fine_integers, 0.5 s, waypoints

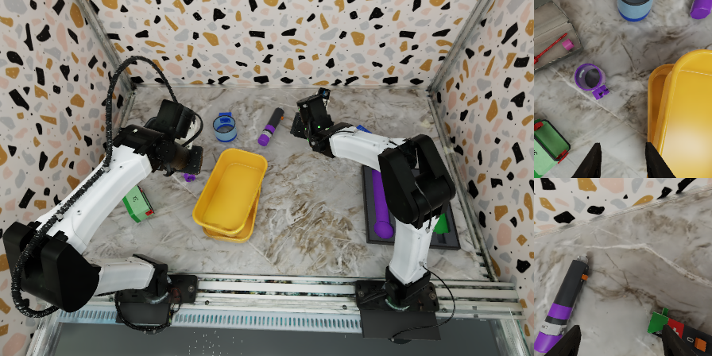R 481 -96 109, 77 4 -64, -13 -97 -22, 69. L 289 227 180, 44 -2 -90, -10 -99 -3, 37. Camera -136 0 842, 50 3 -87, 3 -100 -2
48083,-9637,10893,-27043,3136,-12582,6940,28882,22735,17961,-30514,1701,-7012,3729

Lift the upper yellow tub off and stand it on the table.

53510,-264,9359,-27270,4332,-8922,5314,26406,18514,17699,-32455,5326,296,3709
